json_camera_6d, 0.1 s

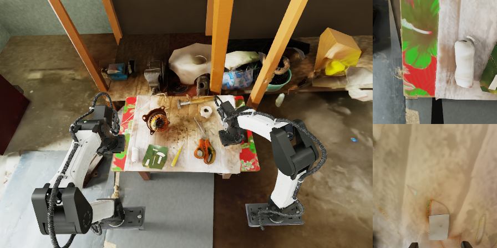R 195 91 972, 0 50 87, 98 -18 10, 34. L -281 101 858, 1 36 93, 100 -3 0, 20. Camera 916, -2 -51 -86
{"right": {"position": [0.195, 0.091, 0.972], "rotation": [-0.206, -0.848, 0.489, 0.978, -0.181, 0.100], "gripper": 0.034}, "left": {"position": [-0.281, 0.101, 0.858], "rotation": [-0.023, -0.932, 0.360, 1.000, -0.026, -0.003], "gripper": 0.020}}

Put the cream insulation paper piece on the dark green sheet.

{"right": {"position": [0.195, 0.103, 0.991], "rotation": [-0.181, -0.838, 0.514, 0.983, -0.164, 0.079], "gripper": 0.033}, "left": {"position": [-0.281, 0.101, 0.858], "rotation": [-0.023, -0.933, 0.359, 1.000, -0.026, -0.004], "gripper": 0.020}}
